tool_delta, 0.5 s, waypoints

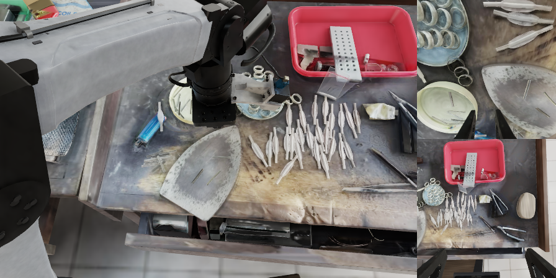R 312 253 194, 4 89 46, 100 0 -9, 95. L -3 492 267, 4 100 4, 3 4 -100, 24. Camera 551, -3 91 42, 100 4 0

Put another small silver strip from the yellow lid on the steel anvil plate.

R500500500 L493440509503502502500
